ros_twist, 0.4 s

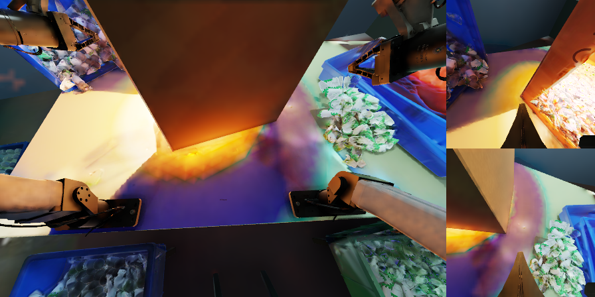R 255 -313 253, 66 20 -72, 37 -93 8, 0. L 424 315 230, 74 -49 -46, -45 -87 20, 0. Camera -34 -5 452, 45 -4 -89, -5 -100 2

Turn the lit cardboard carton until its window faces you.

right_twist: {linear: {x: -0.003, y: 0.050, z: -0.045}, angular: {x: 0.01, y: -0.27, z: 0.33}}
right_gripper: {position: 0.000}
left_twist: {linear: {x: 0.114, y: -0.043, z: -0.047}, angular: {x: -0.19, y: 0.00, z: -0.42}}
left_gripper: {position: 0.000}
